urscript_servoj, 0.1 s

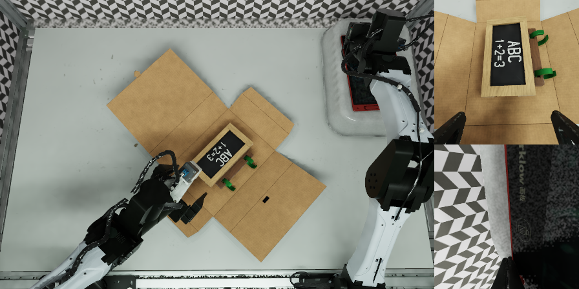R joints -6 142 122 -18 -3 88, 661 -370 87, 77 -4 -64, -64 3 -77, 0. L joints -42 73 32 -1 1 3, 255 68 88, 52 -52 -68, -71 -71 -1, 91. Camera 155 7 851, 25 -1 -97, -1 -100 1
servoj([-0.1078, 2.4871, 2.1230, -0.3205, -0.0463, 1.5295]) # right
rq_move(255) # right
servoj([-0.7261, 1.2709, 0.5619, -0.0155, 0.0189, 0.0564]) # left
rq_move(1) # left

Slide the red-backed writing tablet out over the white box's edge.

servoj([-0.1139, 2.4437, 2.0644, -0.3668, -0.0460, 1.5208]) # right
rq_move(0) # left
